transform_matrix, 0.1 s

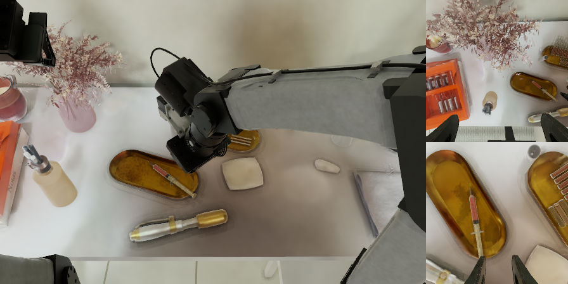R 268 42 87, 30 25 -92, 65 -76 0, 31. L 277 278 315, 47 2 -88, 0 -100 -2, 92. Camera -81 -2 573, 62 0 -78, 0 -100 0
right matrix: 0.701 0.648 0.296 0.268 0.597 -0.761 0.253 0.042 0.390 -0.001 -0.921 0.087; gripper: 0.031
left matrix: 0.883 -0.002 0.470 0.277 -0.011 -1.000 0.018 0.278 0.470 -0.021 -0.883 0.315; gripper: 0.092

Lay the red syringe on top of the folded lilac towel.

right matrix: 0.659 0.692 0.295 0.270 0.631 -0.722 0.285 0.068 0.410 -0.002 -0.912 0.081; gripper: 0.030
